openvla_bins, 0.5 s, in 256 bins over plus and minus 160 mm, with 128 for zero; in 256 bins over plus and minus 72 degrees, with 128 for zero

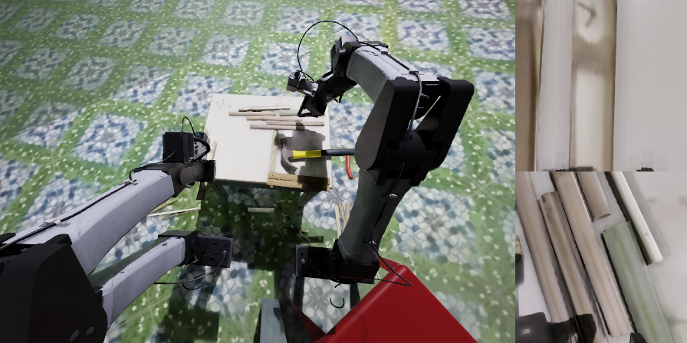R 157 -216 604, -42 15 90, 39 -86 32, 36. L -172 -10 595, 8 -9 99, 99 8 -8, 44. Camera 560, -4 -35 -94

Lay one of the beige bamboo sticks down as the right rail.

175 148 145 126 119 109 100 128 128 128 128 128 128 124
